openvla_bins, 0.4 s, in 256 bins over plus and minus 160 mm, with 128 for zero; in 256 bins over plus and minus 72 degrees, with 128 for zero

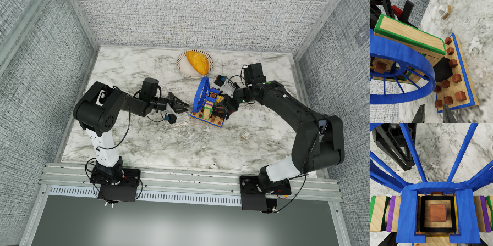R 141 -94 853, -67 8 74, 38 -82 43, 70. L 4 -68 908, 95 12 28, -27 78 57, 19. Camera 865, 0 -46 -89

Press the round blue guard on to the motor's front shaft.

128 128 128 128 128 128 191 128 128 128 128 128 128 51
